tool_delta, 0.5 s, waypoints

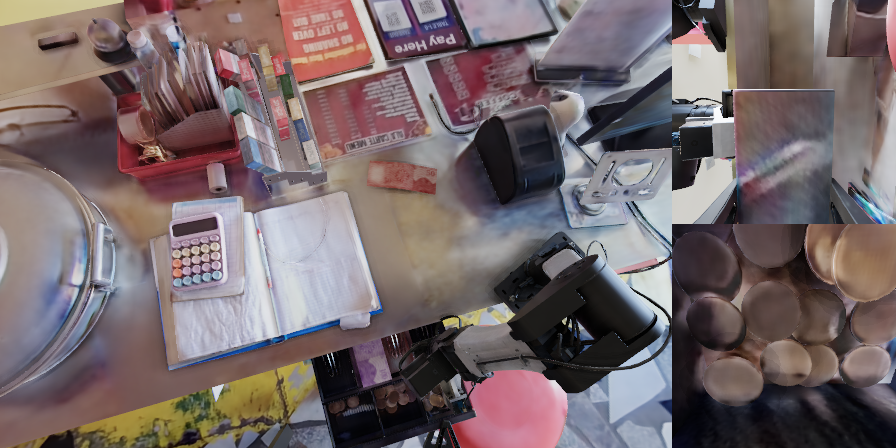R 208 885 -37, 1 100 -6, -96 0 -28, 18. L 222 879 -179, 7 2 100, 0 100 -2, 60. Camera 910, -1 95 30, 100 1 0

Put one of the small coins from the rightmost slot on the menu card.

R492500365499495514496 L500500500500500500495
